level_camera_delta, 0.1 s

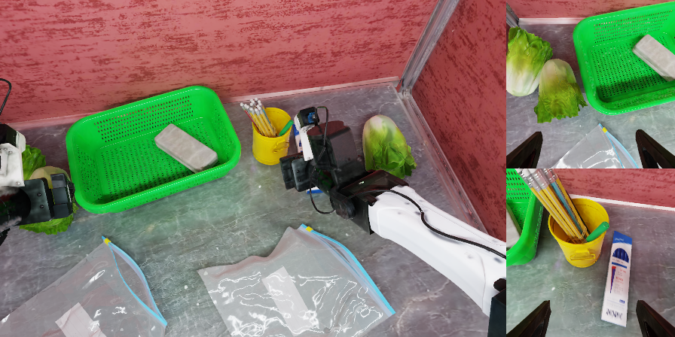R 106 609 404, -22 65 73, 95 -4 32, 81. L -360 526 276, -10 77 63, 99 -1 16, 92. Camera 750, 0 85 53, 100 0 0

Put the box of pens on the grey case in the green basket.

R539514554504526504499 L500500500500500500501
